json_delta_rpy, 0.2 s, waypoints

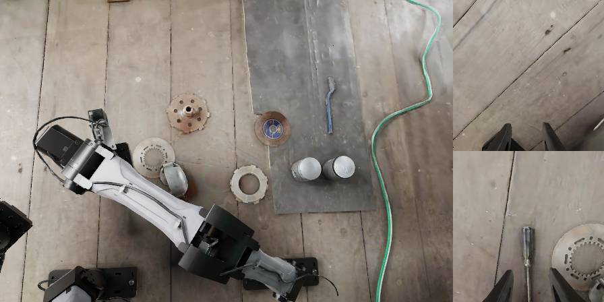R 295 186 47, 26 5 -96, 22 -98 1, 40. L 151 356 134, 19 21 -96, 73 -68 0, 34. Camera 175 9 768, 19 -13 -97, -2 -99 13

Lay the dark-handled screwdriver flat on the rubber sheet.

{"right": {"position": {"x": 9.4, "y": 8.0, "z": -28.2}, "rotation": {"roll": 0.7, "pitch": -0.6, "yaw": 2.0}, "grip": 0.44}, "left": {"position": {"x": 0.3, "y": -0.1, "z": 0.0}, "rotation": {"roll": -0.1, "pitch": -0.1, "yaw": 0.0}, "grip": 0.38}}
